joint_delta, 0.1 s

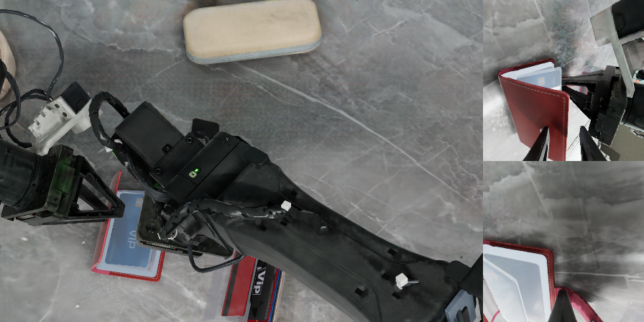R joints 45 134 108 -51 -8 58, 339 66 15, 4 25 -97, -20 -95 -25, 0. L joints -7 120 89 -65 47 8, 355 137 84, -17 -71 -68, -14 -67 73, 31. Camera 156 1 752, 34 -2 -94, -6 -100 0

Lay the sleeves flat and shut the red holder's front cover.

R500502500498500500501 L492503481539472478501
